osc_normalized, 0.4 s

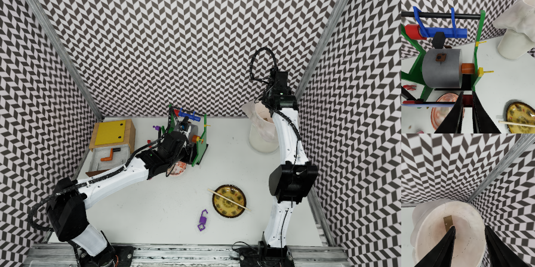R 556 -392 337, 75 -43 -50, -21 -88 43, 50. L 384 1 209, 76 -32 -57, -37 -93 3, 15. Camera -103 -68 887, 63 2 -78, 1 -100 -1

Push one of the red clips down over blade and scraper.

[0.000, 0.000, 0.000, 0.000, 0.000, 0.000, -0.08, -0.022, 0.008, -0.093, 0.042, 0.045, 0.000, 1.00]
